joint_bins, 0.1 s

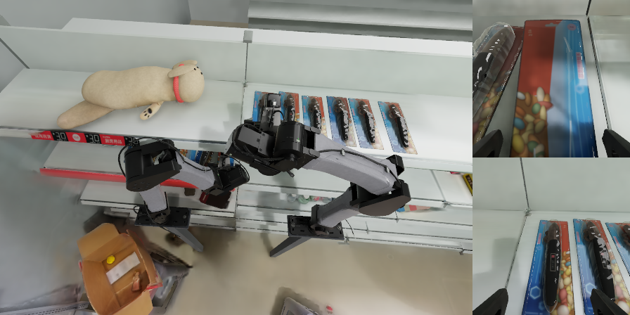R joints 81 84 101 -83 68 66, 195 -59 387, 93 0 -36, 0 -100 0, 76. L joints -68 97 35 -2 -50 -57, 236 75 36, 82 3 -57, 2 -100 -3, 90. Camera -195 4 842, 51 3 -86, 7 -100 1

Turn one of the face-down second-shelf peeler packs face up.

128 128 128 128 128 128 213 128 129 129 126 130 127 249
